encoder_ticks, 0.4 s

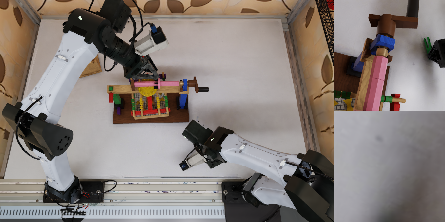R joints 50 82 36 -45 6 -69, 137 -169 15, 7 -8 -99, 87 49 2, 9. L joints -26 116 123 -82 43 39, 330 20 264, -13 -70 -70, -92 -19 36, 27. Camera 7 -18 856, 33 0 -94, 0 -100 0
2619,2982,2457,1539,2115,1263,9,1755,3370,3445,1116,2540,2492,27

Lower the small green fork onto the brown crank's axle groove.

2612,2926,2509,1444,2111,1274,0,1755,3370,3445,1116,2540,2492,27
